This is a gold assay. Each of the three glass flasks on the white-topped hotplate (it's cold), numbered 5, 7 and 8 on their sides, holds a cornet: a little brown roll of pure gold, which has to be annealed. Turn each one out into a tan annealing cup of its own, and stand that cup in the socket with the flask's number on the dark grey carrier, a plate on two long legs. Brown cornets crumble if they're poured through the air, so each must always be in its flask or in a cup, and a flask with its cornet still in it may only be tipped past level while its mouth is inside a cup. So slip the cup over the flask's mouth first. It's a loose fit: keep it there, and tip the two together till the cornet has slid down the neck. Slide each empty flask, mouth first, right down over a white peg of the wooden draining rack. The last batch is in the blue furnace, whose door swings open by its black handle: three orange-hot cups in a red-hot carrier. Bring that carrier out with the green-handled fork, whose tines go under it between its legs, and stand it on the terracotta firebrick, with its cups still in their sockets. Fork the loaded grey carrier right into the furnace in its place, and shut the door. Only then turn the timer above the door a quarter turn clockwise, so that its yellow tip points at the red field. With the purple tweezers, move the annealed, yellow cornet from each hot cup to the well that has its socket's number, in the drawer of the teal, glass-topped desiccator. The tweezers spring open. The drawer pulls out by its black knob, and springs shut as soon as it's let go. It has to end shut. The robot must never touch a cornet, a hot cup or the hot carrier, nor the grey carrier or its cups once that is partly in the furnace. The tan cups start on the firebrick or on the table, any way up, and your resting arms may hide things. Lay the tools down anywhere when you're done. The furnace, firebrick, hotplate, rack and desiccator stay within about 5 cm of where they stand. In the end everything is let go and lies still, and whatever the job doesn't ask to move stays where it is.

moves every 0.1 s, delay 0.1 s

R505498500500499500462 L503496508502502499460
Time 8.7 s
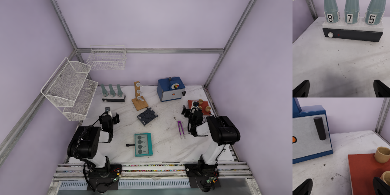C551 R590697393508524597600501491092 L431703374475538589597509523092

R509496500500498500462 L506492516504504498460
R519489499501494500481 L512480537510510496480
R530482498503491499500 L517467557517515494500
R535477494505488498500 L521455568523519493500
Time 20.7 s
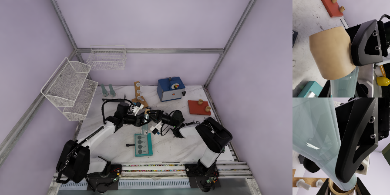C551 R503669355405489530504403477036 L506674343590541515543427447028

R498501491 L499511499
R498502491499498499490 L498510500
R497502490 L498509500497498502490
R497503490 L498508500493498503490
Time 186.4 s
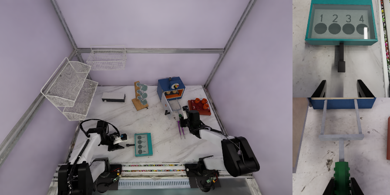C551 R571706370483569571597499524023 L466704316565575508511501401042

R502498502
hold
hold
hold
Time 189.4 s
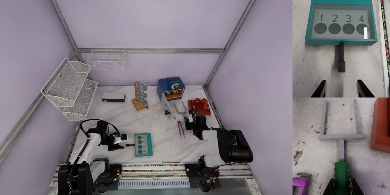C551 R584716370485567573598499522023 L466704316565575508511501401042

R498502498
R499503498
R500503498
R500502498
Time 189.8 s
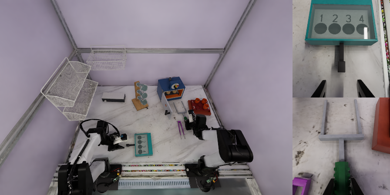C551 R583716370484567573597499523023 L466704316565575508511501401042

R500503498
R500502498
R500502498
R500502498
R500502498
R500503498
R500502498
R500502498
R500502498
R500502498
R500502498
R500502499
R500502499499500500520
R500502499499500500520
R500502499499500499515
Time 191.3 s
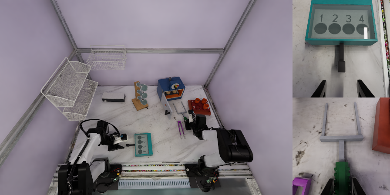C551 R583716370484567573597499523035 L466704316565575508511501401042

R501502499
R501502499
R502502499
R502502499
R502502499
R502502499
R502502499
R501502499
hold
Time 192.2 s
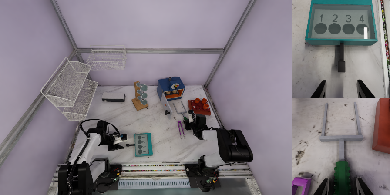C551 R583716370484567573597499523042 L466704316565575508511501401042

hold
hold
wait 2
R499494500
R499488501
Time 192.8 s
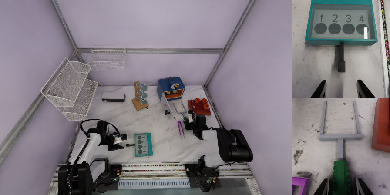C551 R584717370485567572597498522042 L466704316565575508511501401042

R497474503500500501500
R495460507500500501500
R491452516499503501500
R487456519495507502500
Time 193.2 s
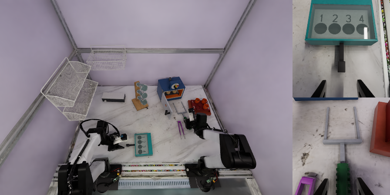C551 R582710371484567572597498523042 L466704316565575508511501401042

R484464517491510502500
R485468514489513503500
R486468510489515502500
R486468507489517502500
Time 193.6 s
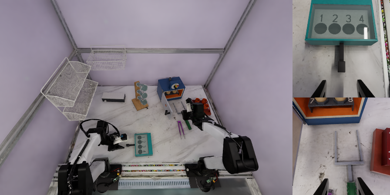C551 R575695379486569571598499520042 L466704316565575508511501401042

R486465502490517501500
R486463499491517500500
R488461495493517499500
R489460492494517499500
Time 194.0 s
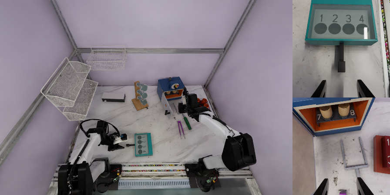C551 R566681383493573568600501509042 L466704316565575508511501401042

R490460488495518498500
R491459485496518498500
R488470484498518497500
R487480483500519497500
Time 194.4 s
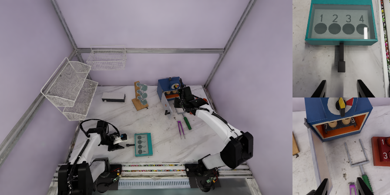C551 R559669382500575566600500500042 L466704316565575508511501401042

R483499484502520496500
R480510487505520496500
R487509493506518497500
R489509495510517498500
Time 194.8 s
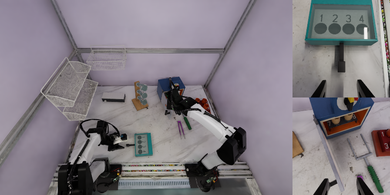C551 R548668376511574566599496488042 L466704316565575508511501401042

R491508495512516499500
R491510495513514499500
R489512496511512499500
R493509499511511500500
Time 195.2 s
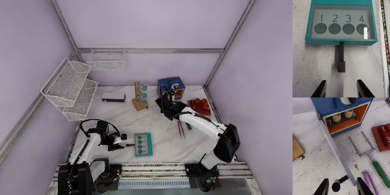C551 R543671373518570569598494480042 L466704316565575508511501401042

R496505500510510501500
R499503499510509501500
R500502499509507500500
R500502499508507500500
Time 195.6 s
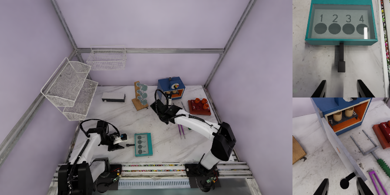C551 R538675372522565573597496474042 L466704316565575508511501401042

R500503499507506500500
R500502499507506500500
R501503498507506499500
R503501499506505499500
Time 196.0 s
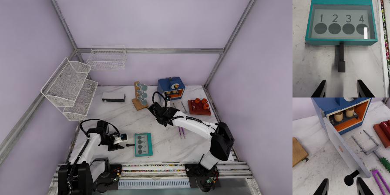C551 R536676371523562575596498472042 L466704316565575508511501401042

R505500501504505499500
R507499502504504499500
R507498502503504499500
R507498502503504498500
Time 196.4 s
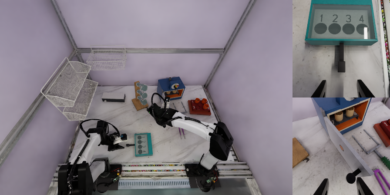C551 R535677370523561575596499472042 L466704316565575508511501401042

R507498501503504498500
R506499501503503498500
R505500500502502499500
R503501500
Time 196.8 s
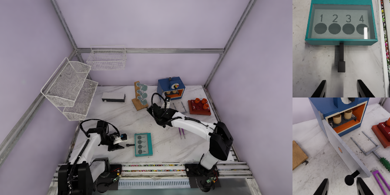C551 R536676371526559576595499469042 L466704316565575508511501401042

hold
hold
hold
hold
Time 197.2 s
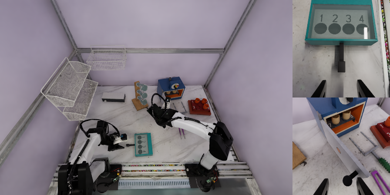C551 R537677371527559576595498468042 L466704316565575508511501401042

R502500499500500500493
R504500498499500500493
R506504499
R506506499
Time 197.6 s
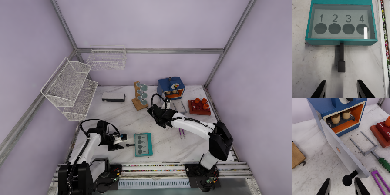C551 R537677370527559576595498468036 L466704316565575508511501401042

R505511501
R503510503
R502506504
R500505504501498503500
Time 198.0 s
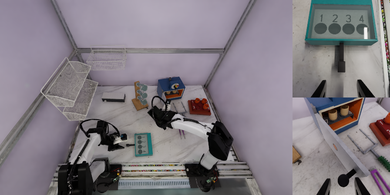C551 R539682370528559576595497468036 L466704316565575508511501401042

R500506504
R500507504
R498505504
R497503504
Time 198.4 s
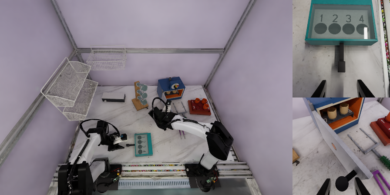C551 R540685371527558577595498468036 L466704316565575508511501401042

R498505503
R499507503
R499507502
R499505502
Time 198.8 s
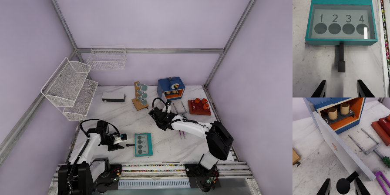C551 R540685371527557577595500468036 L466704316565575508511501401042

R498504501498498500500
R498505501498498500500
R499505500497498500500
R499505500497498500500
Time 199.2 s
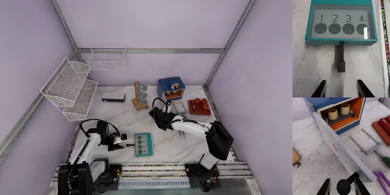C551 R539685372526557578595500468036 L466704316565575508511501401042

R499504500497498500500
R498504500
R498503500
R499502500
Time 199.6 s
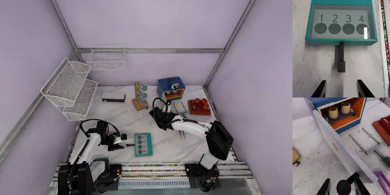C551 R539686372526558577595499469036 L466704316565575508511501401042

hold
hold
R500499500501500500495
R500499500501500500495
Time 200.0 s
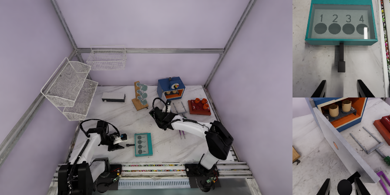C551 R539687372525559577595499470035 L466704316565575508511501401042

R500499500501500500494
R500499500501500500494
R500499500501500500494
R500499500500500500494
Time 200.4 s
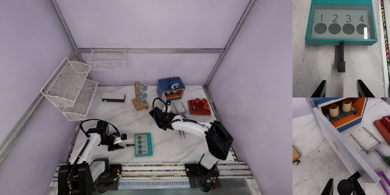C551 R539687372525559577595499470027 L466704316565575508511501401042

R500498500500500500494
R500498500500500500494
R500498500501500500494
R500498500501501500494
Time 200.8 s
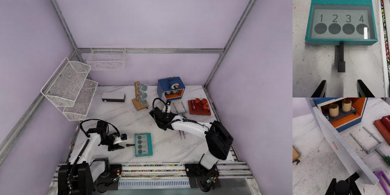C551 R539687372525559577595499470018 L466704316565575508511501401042

R500498500501500500494
R500498500501500500495
R500498500501501500495
R500498500500500500507
hold
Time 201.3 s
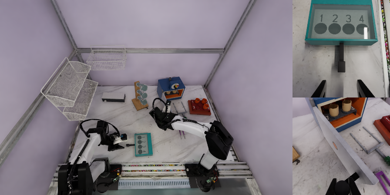C551 R539687372525559577595499470017 L466704316565575508511501401042

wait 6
R502498502501498500500
R505497505501495500500
R512497506501493501500
R518496508501492501500
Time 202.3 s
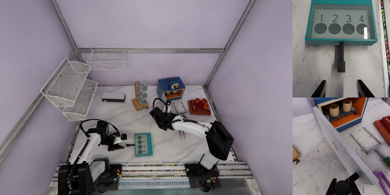C551 R540687372524559577596498472017 L466704316565575508511501401042

R523496510501491501500
R527496513502492501500
R530495517503492501500
R531495520504492500500
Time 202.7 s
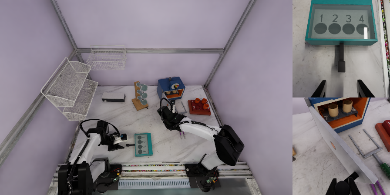C551 R547687373517561578598498480017 L466704316565575508511501401042

R531495523504491500500
R531495526505490501500
R529495530505489501500
R527495532505488501500
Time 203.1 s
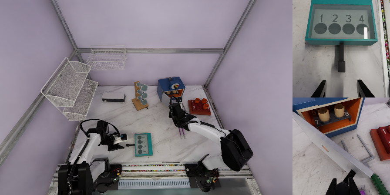C551 R559687378513561578599498485017 L466704316565575508511501401042

R524495534505487500500
R522495535505487500500
R521496539505488500500
R520496541504489500500
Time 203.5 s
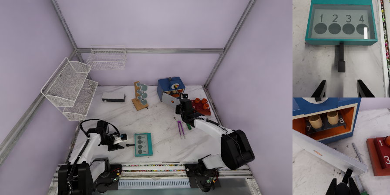C551 R569687387506561579600498494017 L466704316565575508511501401042

R517497543503490500500
R514497543503490501500
R511498542503490501500
R508498541503490501500
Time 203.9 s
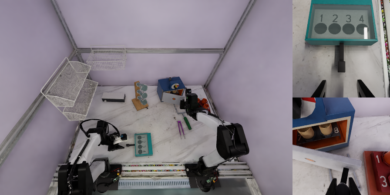C551 R577687398501561579600498500017 L466704316565575508511501401042

R505498540503490501500
R502498536503491501500
R499499527503493501500
R498499523503494501500
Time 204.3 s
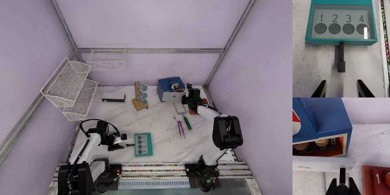C551 R580687409497561579600498505017 L466704316565575508511501401042

R497499521502494501500
R497498521502494501500
R496498518502495501500
R496498516503496502500
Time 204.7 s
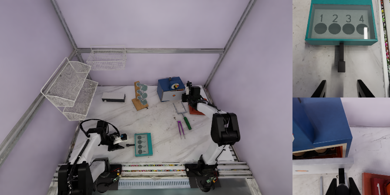C551 R581687413495561579600498508017 L466704316565575508511501401042

R497498516504497502500
R497497517504497502500
R498496518504497502500
R498496517504497502500
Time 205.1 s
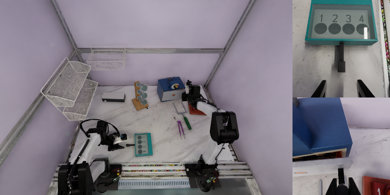C551 R581687416494561579600498509017 L466704316565575508511501401042

R497497514504497502500
R497497511504498501500
R497497510504498501500
R497497509504498501500
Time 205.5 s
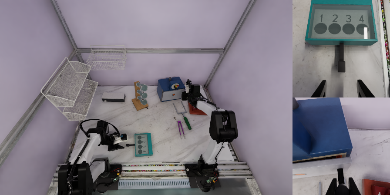C551 R581687418494561579600498509017 L466704316565575508511501401042

R497497510504498501500
R497497509504498501500
R497497509504498501500
R498497506503498501500
R498497504
R498497502
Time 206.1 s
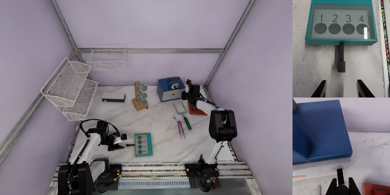C551 R581687419493559580600498510017 L466704316565575508511501401042

R499497502
R498497502501499501515
R498497502501499501515
R499497501501499501509
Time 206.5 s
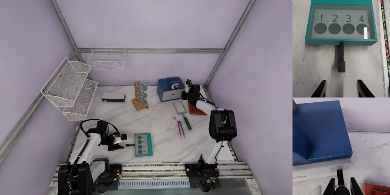C551 R581687420493559581600498510027 L466704316565575508511501401042

R499496500
R499497499
R500497499
R500498499
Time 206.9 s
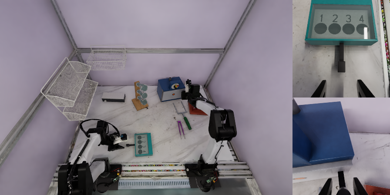C551 R580687420492558581599499511031 L466704316565575508511501401042

R501498499
R501498499
R501498499
R500498499
R500498499
R500498499
R500498499
R500498499
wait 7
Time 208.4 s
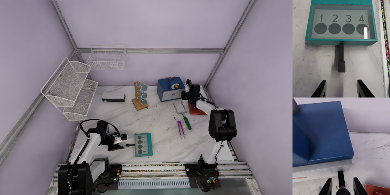C551 R580687420492559581599499511031 L466704316565575508511501401042

hold
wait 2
R500497495
R501493489
R501487478501500500500
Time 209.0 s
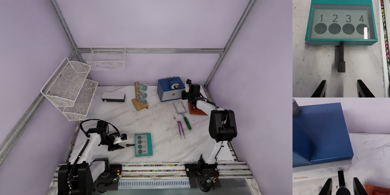C551 R580685420492558581599499511031 L466704316565575508511501401042

R501487468501499500500
R497498463503499500500
R493507464506498500500
R488511473510497501500
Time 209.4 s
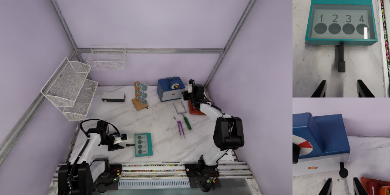C551 R581677411492553584599499511031 L466704316565575508511501401042

R485507483514496501500
R479496498520496502500
R475488507523495503500
R473483513526495503500
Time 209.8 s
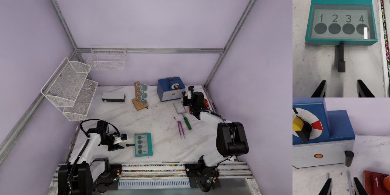C551 R578680404490547588599498513031 L466704316565575508511501401042

R475484515524496504500
R481494512518497504500
R481497507518497504500
R479496504520497505500
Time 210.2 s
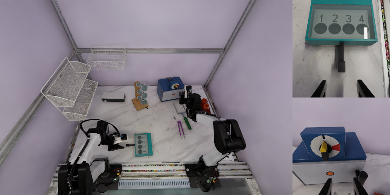C551 R570672408483523596598497518031 L466704316565575508511501401042

R478497501518496505500
R481498499516497505500
R490498497511498505500
R495502497507499504500
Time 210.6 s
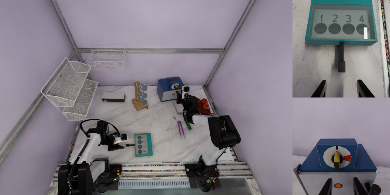C551 R565669409478506597597497522031 L466704316565575508511501401042

R497509497502500503500
R497515497
R497519497
R497520497
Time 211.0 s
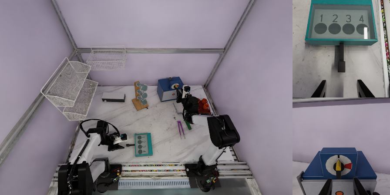C551 R564665409478499598597497522031 L466704316565575508511501401042

R498518498
R499511499
R501503500
hold
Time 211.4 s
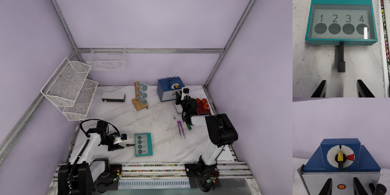C551 R563670408477502597597499523031 L466704316565575508511501401042

hold
hold
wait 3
R499501504
R498501508
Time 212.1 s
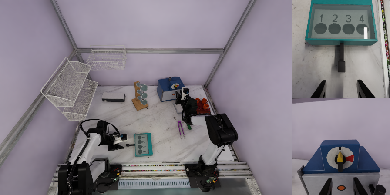C551 R563670408478501598598499522031 L466704316565575508511501401042

R496500515
R494495519
R494490521
R494491518
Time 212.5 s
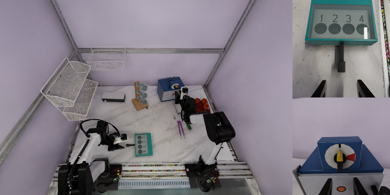C551 R563672411478503597598499522031 L466704316565575508511501401042

R496494514
R496497512
R497497512
R496496513
